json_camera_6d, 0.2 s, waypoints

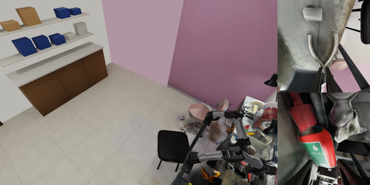R 990 719 1157, 25 69 68, -80 -25 55, 61. L 916 580 1331, 5 60 80, -82 -43 37, 10. Camera 1348, 0 -73 -68
{"right": {"position": [0.990, 0.719, 1.157], "rotation": [-0.554, 0.675, -0.488, -0.795, -0.255, 0.550], "gripper": 0.061}, "left": {"position": [0.916, 0.580, 1.331], "rotation": [-0.565, 0.674, -0.476, -0.824, -0.428, 0.372], "gripper": 0.010}}

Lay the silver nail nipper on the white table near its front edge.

{"right": {"position": [0.990, 0.720, 1.156], "rotation": [-0.551, 0.675, -0.490, -0.795, -0.247, 0.553], "gripper": 0.060}, "left": {"position": [0.909, 0.569, 1.309], "rotation": [-0.564, 0.653, -0.505, -0.824, -0.411, 0.389], "gripper": 0.000}}
